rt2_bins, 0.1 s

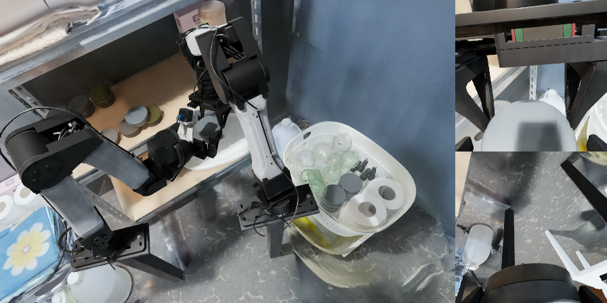R 285 -112 415, -33 14 -93, -64 -76 11, 76. L 258 -91 423, 74 -61 -27, -64 -77 2, 94. Camera -242 -147 1046, 54 1 -84, -19 -97 -14

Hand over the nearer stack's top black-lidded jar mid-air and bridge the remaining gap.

0 128 128 128 128 128 128 161 128 128 127 129 128 129 0
